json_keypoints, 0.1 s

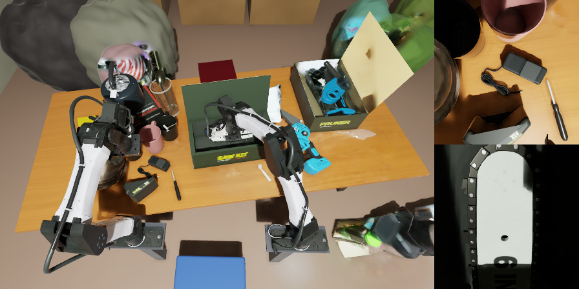R 431 -52 44, 27 6 -96, 95 17 27, 43. L 245 291 234, 38 1 -92, 6 -100 1, 45. Camera -190 -26 978, 52 3 -85, 2 -100 -2
{"right": {"points": [398.6, -59.7, 159.0, 400.5, -57.3, 34.9, 460.6, -46.5, 52.2]}, "left": {"points": [199.4, 289.7, 345.0, 247.0, 258.6, 234.4, 243.2, 323.9, 233.7]}}

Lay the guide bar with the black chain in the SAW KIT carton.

{"right": {"points": [404.9, -61.9, 155.1, 428.8, -54.5, 37.3, 447.7, -51.3, 43.0]}, "left": {"points": [189.2, 272.2, 326.1, 239.1, 246.1, 215.3, 228.8, 310.5, 214.6]}}
